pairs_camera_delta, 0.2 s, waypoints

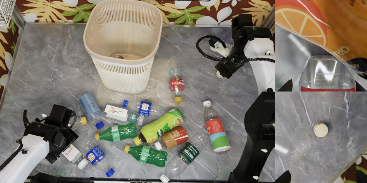R 359 -95 913, 16 26 95, 73 -68 6, 85. L -279 199 873, -14 33 93, 65 -68 34, 80. Camera 912, 1 -42 -91

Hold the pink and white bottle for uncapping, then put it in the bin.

R: position x=-27 y=+4 z=-11 rotation rx=+5.8 ry=-4.3 rz=+11.9 grip=+1 | L: position x=+1 y=+1 z=+11 rotation rx=-0.1 ry=+0.5 rz=+0.6 grip=+1
